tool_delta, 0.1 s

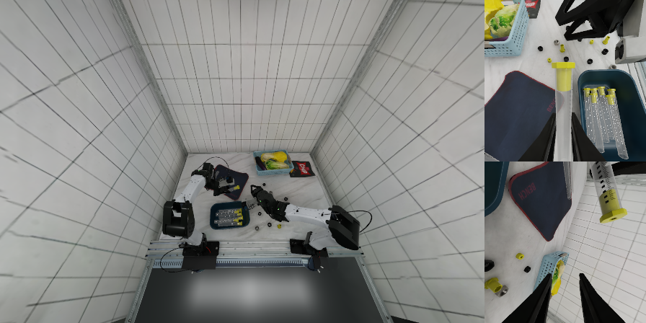R 65 757 417, -40 39 83, -33 -90 27, 39. L -88 766 413, 71 70 5, 7 0 -100, 18. Camera 923, 0 76 64, 100 0 0

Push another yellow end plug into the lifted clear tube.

R468483483502499530499 L495532494501485498487
